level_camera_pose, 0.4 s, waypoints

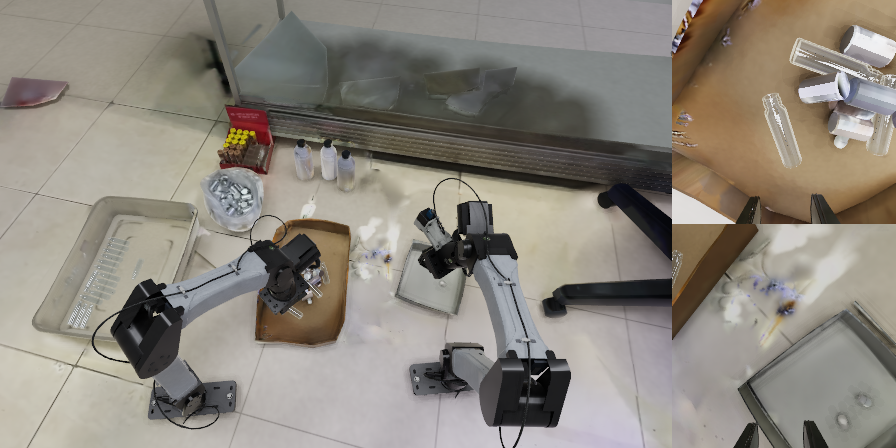R 198 825 406, -36 86 35, 83 13 55, 26. L -137 905 329, 2 100 2, 76 -3 65, 29. Camera 989, -2 85 52, 100 2 0
R550706351464586535583513555026 L466726332502600502576497565029

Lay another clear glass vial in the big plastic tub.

R550706351464586535583513555027 L466734332499600499557501582029
